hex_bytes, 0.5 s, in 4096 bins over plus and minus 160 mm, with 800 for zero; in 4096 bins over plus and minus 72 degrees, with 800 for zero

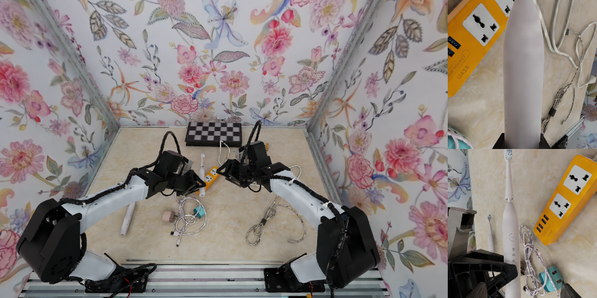R 1 630 386, -74 61 29, 63 78 -3, 55. L -86 676 360, 68 69 23, 69 -72 11, 23. Camera 796, 0 77 63, 100 -1 0

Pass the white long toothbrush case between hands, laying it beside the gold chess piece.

7F681481E7FE7F88076317FE7FC8167F97FC7FCFFF
